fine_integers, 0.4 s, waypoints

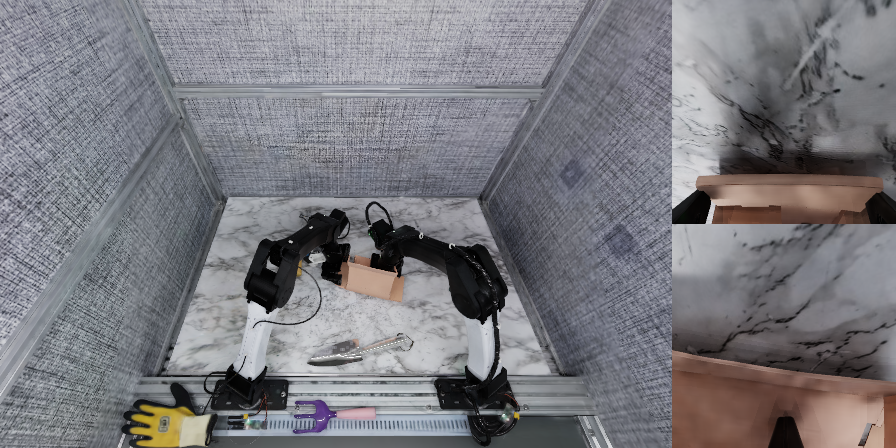R 352 -81 16, 6 12 -99, -19 -97 -13, 0. L 365 51 28, -10 -30 -95, 96 -27 -1, 91. Camera -124 72 881, 64 0 -77, 0 -100 0
35151,-8051,1572,-29969,2927,-661,0,36526,5129,2815,23369,17790,-3840,9100

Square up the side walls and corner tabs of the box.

34405,-8927,287,-30382,3081,-103,0,36459,4871,3599,22314,17069,-5625,8622
